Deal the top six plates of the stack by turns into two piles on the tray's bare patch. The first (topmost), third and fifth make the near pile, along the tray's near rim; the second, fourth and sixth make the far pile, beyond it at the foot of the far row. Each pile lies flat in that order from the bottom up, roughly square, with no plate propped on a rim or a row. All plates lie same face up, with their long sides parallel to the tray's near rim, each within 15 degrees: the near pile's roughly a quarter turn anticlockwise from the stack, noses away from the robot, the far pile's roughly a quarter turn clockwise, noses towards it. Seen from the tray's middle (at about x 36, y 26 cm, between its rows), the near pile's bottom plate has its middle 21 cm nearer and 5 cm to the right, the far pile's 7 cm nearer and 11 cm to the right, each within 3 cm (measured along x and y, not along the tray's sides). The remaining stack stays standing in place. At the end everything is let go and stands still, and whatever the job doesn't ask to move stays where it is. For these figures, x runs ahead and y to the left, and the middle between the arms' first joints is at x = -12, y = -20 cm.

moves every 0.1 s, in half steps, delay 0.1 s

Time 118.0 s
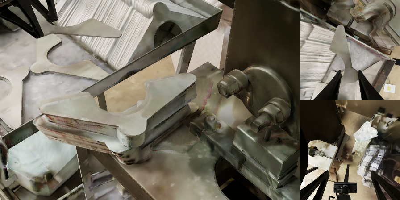C544 R607542281522589540588500452093 L466594384548586482463502407040

L486534499490522494490
L492532493490518494490
L495530496491512496490
L495524496494508497490
L498520497496504498490
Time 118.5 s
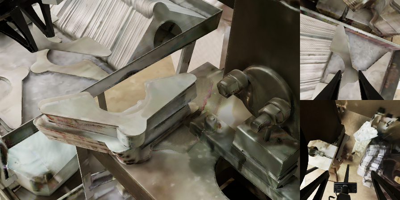C544 R607542281522589540588500452093 L463603386547584475453500412040

L498518497495502499490
L499516491492502498490
L498516489490500499490
L499516487490500499490
L498518485490500499490
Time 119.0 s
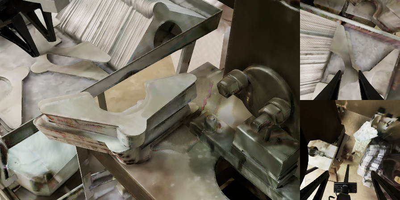C544 R607542281522589540588500452093 L462607387547585476451503413040

L499520487490500499490
L499518487488500500490
L499510487490498499490
L499504487490498499490
L498500485490498499490
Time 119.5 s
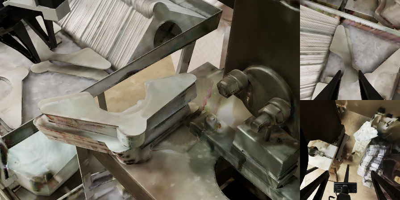C544 R607542281522589540588500452093 L462610387547585476451503413040

L499498487490498499490
L499496487489498497490
L501496486487498498490
L500496484487498498490
L500496484487500498490
L500496484487500498490
L500496484487500498490
L501496486487498498490
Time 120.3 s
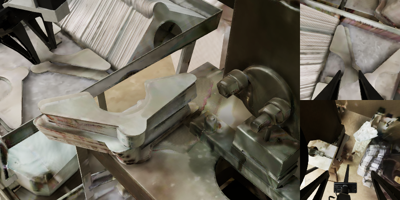C544 R607542281522589540588500452093 L462610388547585476450503413040

L501496486487498498490
L501494486490498499490
L502490487490498499490
L502490487492498498490
L502490487492498498490
L502490487492498498490
L502490487490498499490
L502490487490498499490
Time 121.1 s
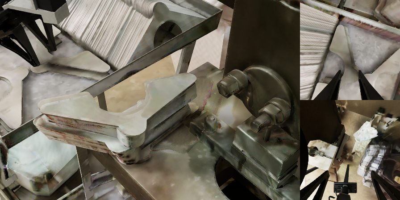C544 R607542281522589540588500452093 L462611387547585475450502413040

L503490489492498498490
L502492492495498499490
L503492494495498499490
L503492494495498499490
L503492494495498499490
L503492494495498499490
L504498495495502499490
L505506497496508498490
L506512499496508498490
